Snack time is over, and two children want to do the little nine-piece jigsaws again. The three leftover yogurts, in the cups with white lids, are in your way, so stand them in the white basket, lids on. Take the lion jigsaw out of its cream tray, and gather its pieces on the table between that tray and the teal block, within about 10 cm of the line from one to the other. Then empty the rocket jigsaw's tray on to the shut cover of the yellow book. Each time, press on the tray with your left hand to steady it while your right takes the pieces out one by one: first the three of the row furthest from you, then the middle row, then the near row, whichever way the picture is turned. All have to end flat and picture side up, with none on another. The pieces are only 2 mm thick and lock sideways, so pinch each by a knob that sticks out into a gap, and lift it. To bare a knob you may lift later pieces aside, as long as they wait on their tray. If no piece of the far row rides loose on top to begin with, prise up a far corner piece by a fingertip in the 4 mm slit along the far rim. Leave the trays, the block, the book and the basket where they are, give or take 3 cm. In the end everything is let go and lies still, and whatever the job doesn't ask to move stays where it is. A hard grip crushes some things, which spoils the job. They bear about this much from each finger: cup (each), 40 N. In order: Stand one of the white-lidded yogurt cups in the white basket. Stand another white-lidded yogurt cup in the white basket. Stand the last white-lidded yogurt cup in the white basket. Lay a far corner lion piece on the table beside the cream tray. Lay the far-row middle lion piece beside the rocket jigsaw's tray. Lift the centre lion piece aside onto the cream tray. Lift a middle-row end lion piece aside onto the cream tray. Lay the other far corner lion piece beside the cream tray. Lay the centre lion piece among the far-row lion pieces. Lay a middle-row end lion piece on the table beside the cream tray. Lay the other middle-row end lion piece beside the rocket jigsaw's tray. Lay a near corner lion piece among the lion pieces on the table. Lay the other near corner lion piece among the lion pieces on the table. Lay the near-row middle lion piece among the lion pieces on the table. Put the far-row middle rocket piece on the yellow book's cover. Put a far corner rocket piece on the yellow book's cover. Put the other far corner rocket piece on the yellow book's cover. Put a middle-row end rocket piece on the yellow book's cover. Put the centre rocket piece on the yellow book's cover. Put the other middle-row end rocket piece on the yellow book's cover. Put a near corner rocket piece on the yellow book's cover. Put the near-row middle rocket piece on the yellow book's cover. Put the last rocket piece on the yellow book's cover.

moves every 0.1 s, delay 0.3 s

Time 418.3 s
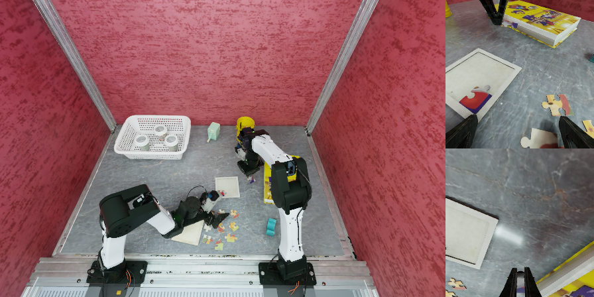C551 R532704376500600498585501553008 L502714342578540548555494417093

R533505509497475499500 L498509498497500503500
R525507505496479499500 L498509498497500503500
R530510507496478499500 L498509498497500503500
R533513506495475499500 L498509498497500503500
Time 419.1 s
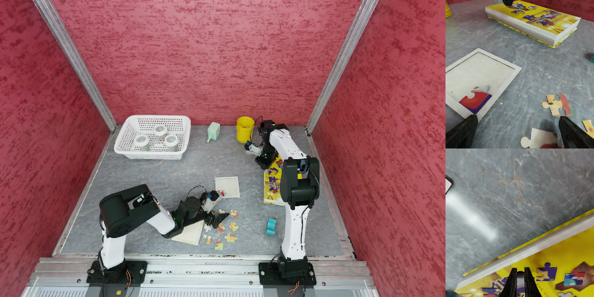C551 R552701385501600502558497582008 L502714342578540548555494417093

R529512504494478500500 L498509498497500503500
R531513504494475500500 L498509498497500503500
R523513503494480500500 L498509498497500503500
R529514502494478500500 L498509498497500503500
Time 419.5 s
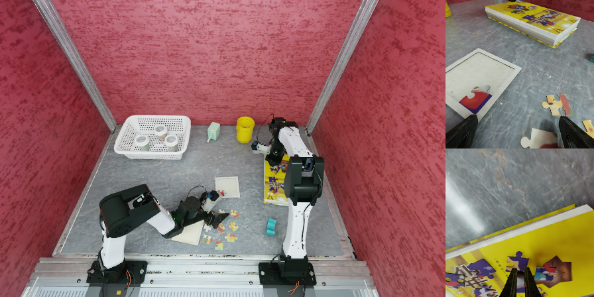C551 R561701389502600503542497591008 L502714342578540548555494417093

R531514503493476500500 L498509498497500503500
R523513502494480501500 L498509498497500503500
R526514501493480501500 L498509498497500503500
R524515498492480501500 L498509498497500503500
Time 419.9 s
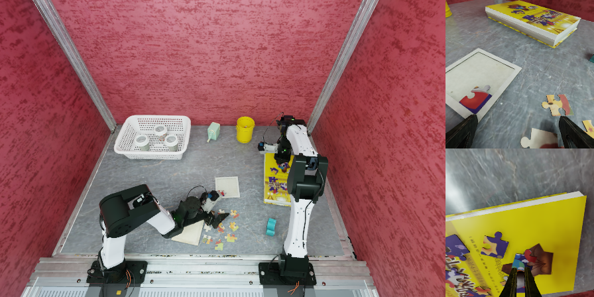C551 R570700393502600504522496597008 L502714342578540548555494417093

R523514501493479501500 L498509498497500503500
R519521497493483501500 L498509498497500503500
R513525493492486502500 L498509498497500503500
R507525492492490502500 L498509498497500503500
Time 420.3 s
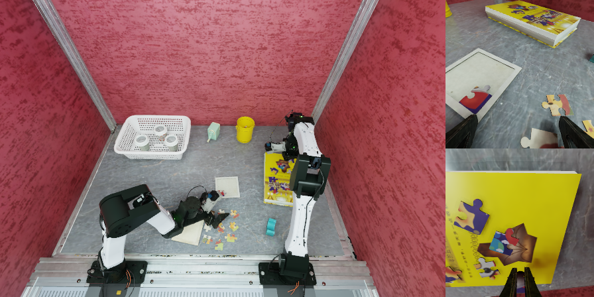C551 R579700398503600505505495600008 L502714342578540548555494417093

R503522493493493502500 L498509497497500503500
R501518493494496502500 L498509498497500503500
R500515493495498502500 L498509498497500503500
R500514493495499502500 L497509498497500503500
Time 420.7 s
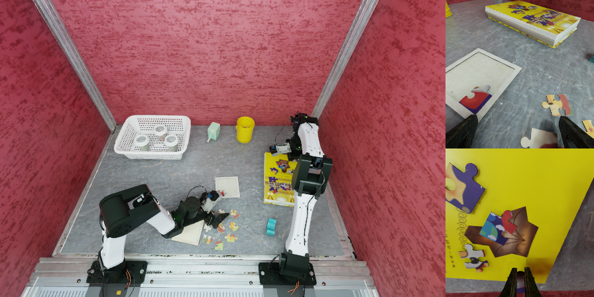C551 R583703398503600503494497600008 L502714342578540548555494417093

R500514493495499502514 L498509498497500503500
R500514493495500502511 L498509498497500503500
R500514493495500502507 L498509498497500503500
R499513493495500502500 L498509498497500503500
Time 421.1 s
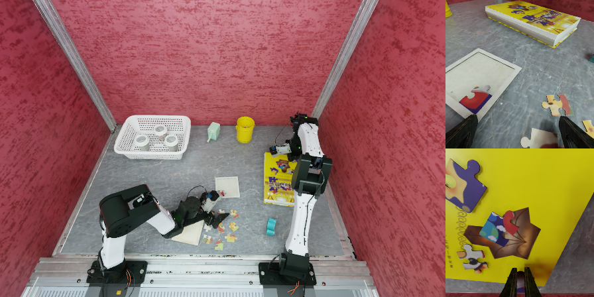C551 R583703398503600503493497600011 L502714342578540548555494417093

R498509494496500502500 L498509498497500503500
R497504495 L498509498497500503500
R497498497 L498509497497500503500
R498494499 L498509498497500503500
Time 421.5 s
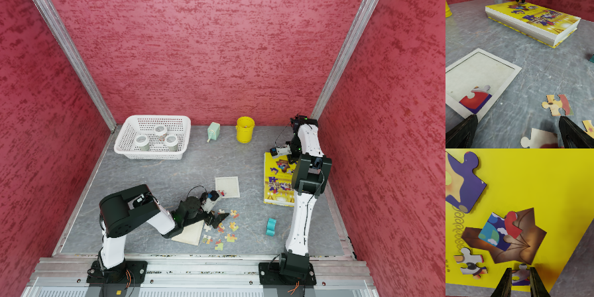C551 R583707397502600500493500600019 L502714342578540548555494417093

R498488500 L498509498497500503500
R499482502 L497509498497500503500
R499483503 L498509498497500503500
R499488502 L498509498497500503500
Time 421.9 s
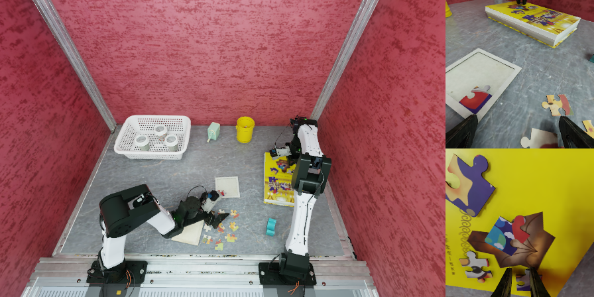C551 R583707395501600497493503600019 L502714342578540548555494417093

R499494500 L498509497497500503500
R499495501 L498509498497500503500
R500495503 L498509498497500503500
R500495504 L497509498497500503500
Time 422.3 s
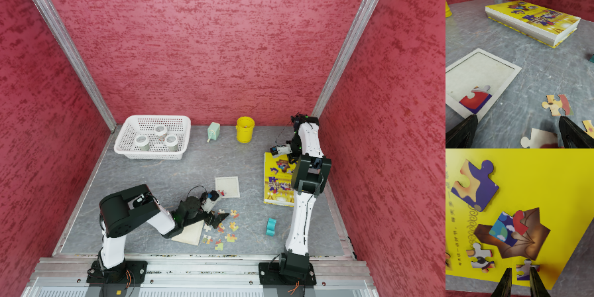C551 R583704395501600497493503600019 L502714342578540548555494417093

R500496503 L498509498497500503500
L498509498497500503500
L498509497497500503500
L498509498497500503500
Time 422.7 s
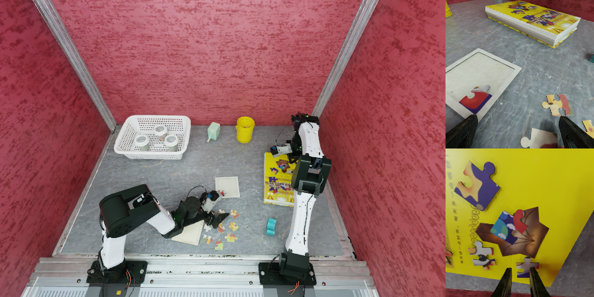C551 R583702396501600499493502600019 L502714342578540548555494417093

L498509498497500503500
L497509498497500503500
L498509498497500503500
R486501494 L498509498497500503500
R473501488 L498509498497500503500
R462497484 L498509498497500503500
R466482496507500498500 L498509498497500503500
R500500500500500500500 L498509498497500503500
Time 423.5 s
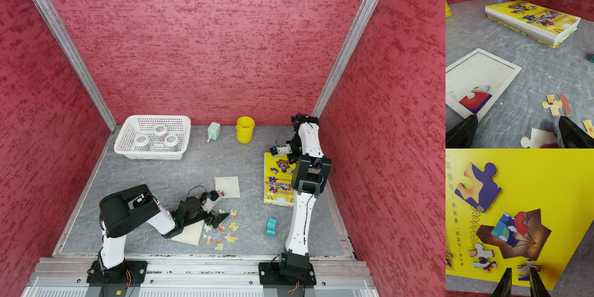C551 R581707392499600492493508599019 L502714342578540548555494417093

R500500500500500500500 L498509498497500503500
R507503509 L498509498497500503500
R505504500 L498509498497500503500
L498509498497500503500
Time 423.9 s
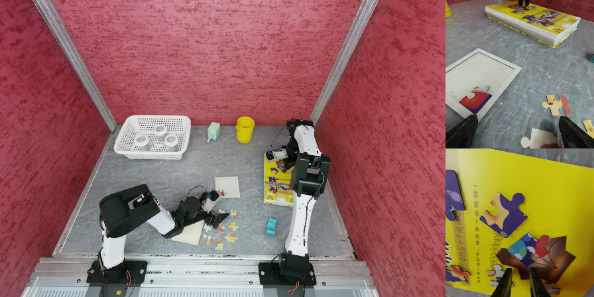C551 R578706392499600493492507599019 L502714342578540548555494417093

L498509498497500503500
L498509498497500503500
R500492500 L498509498497500503500
R500484500 L498509498497500503500
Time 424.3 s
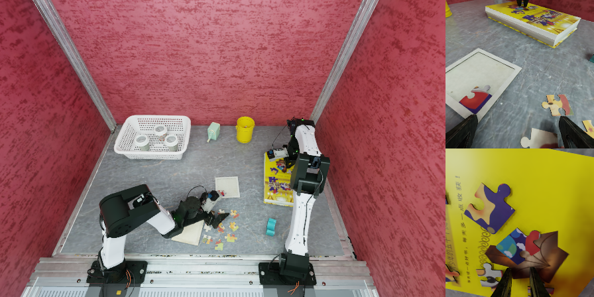C551 R579707392499600492493508599019 L502714342578540548555494417093

R499474499 L498509498497500503500
R497469495 L498509498497500503500
R490473487 L498509498497500503500
R484477480497500500500 L498509498497500503500
R472482477 L498509498497500503500
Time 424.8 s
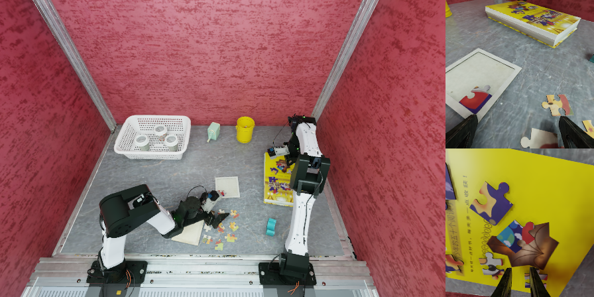C551 R580701393500600495493505600019 L502714342578540548555494417093

R461479479502501499500 L498509498497500503500
R454478484506502499500 L498509498497500503500
R454481491509503499500 L498509498497500503500
R456485493509504499500 L498509498497500503500
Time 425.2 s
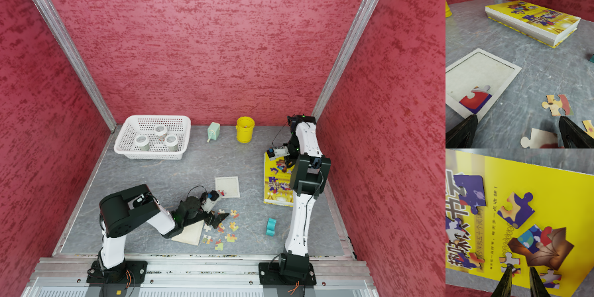C551 R574700385499599486493514599019 L502714342578540548555494417093

R458488494508505499500 L498509498497500503500
R457489494508505500500 L498509498497500503500
R456488493508505500500 L498509498497500503500
R457487491509505500500 L498509498497500503500
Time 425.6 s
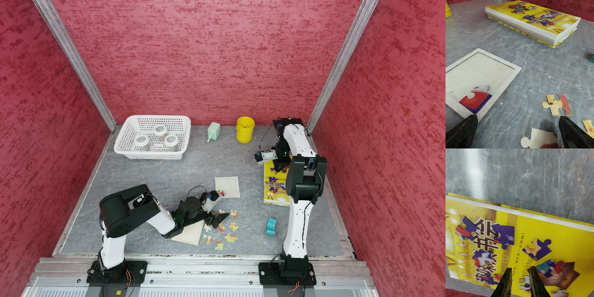C551 R560698379500599487492513599019 L502714342578540548555494417093

R456486491509506501500 L498509498497500503500
R455486491509506501500 L498509498497500503500
R456487492508506501500 L498509498497500503500
R455488490508506501500 L498509498497500503500
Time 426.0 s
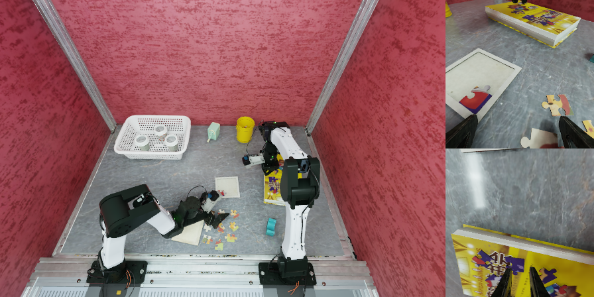C551 R547698374501599489494511599019 L502714342578540548555494417093

R455489489507506501500 L498509498497500503500
R456489488507506502500 L498509498497500503500
R457494490507506502500 L498509498497500503500
R459501489507506502500 L498509498497500503500
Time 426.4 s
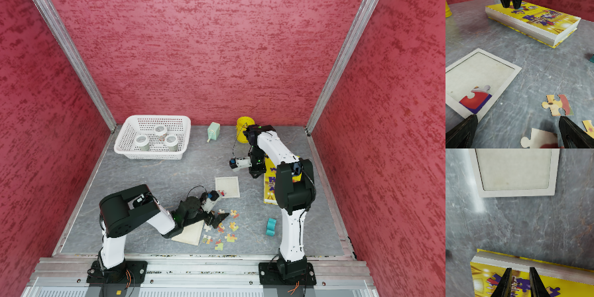C551 R533698370502600491496509600019 L502714342578540548555494417093

R461505491507506502500 L498509498497500503500
R464511493507505502500 L498509498497500503500
R468513497508505503500 L498509498497500503500
R473514499508505503500 L498509498497500503500
